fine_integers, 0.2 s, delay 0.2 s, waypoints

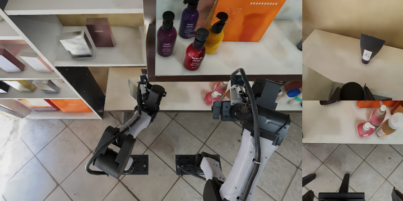R 196 -225 319, 47 0 -88, 1 -100 1, 92. L 384 99 129, 83 26 -49, 30 -95 1, 27. Camera -21 49 920, 38 1 -92, 0 -100 -1
19617,-22539,31935,30412,181,7584,9180,38410,9915,12879,-25552,-4010,-15042,2686

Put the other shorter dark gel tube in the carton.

19619,-22535,31944,30412,182,7590,9180,38323,9491,10592,-25557,-3081,-14202,1674
